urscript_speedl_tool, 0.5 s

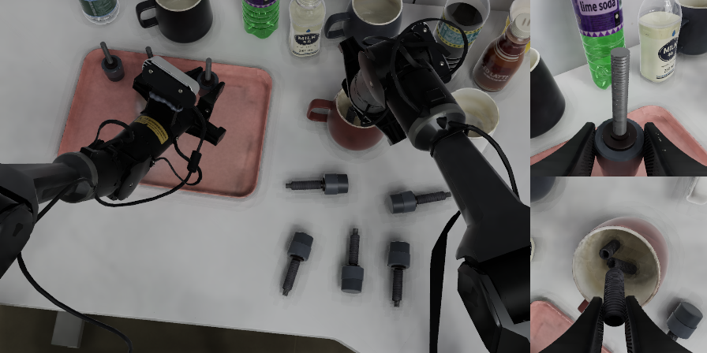R 136 814 405, 0 96 29, 46 26 -85, 13. L -84 854 453, 49 40 77, 81 10 -57, 32. Camera 950, 0 94 34, 100 0 0

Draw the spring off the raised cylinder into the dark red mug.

speedl(in_tool([-0.001, 0.000, -0.002, 0.01, -0.01, 0.00]), a=5) # right
rq_move(255) # right
speedl(in_tool([-0.074, -0.048, 0.069, 0.65, 0.04, -0.39]), a=5) # left
rq_move(210) # left
